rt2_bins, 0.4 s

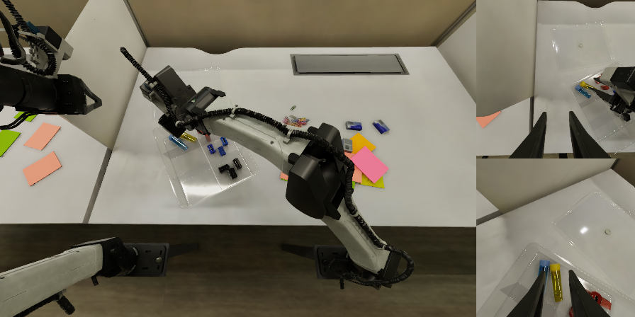R 391 216 103, 42 57 -71, 84 -54 6, 34. L 336 350 244, 55 -1 -84, 1 -100 2, 32. Camera 57 5 554, 41 1 -91, 1 -100 -1

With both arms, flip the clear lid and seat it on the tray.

0 153 105 134 138 122 111 166 162 130 106 130 109 134 169
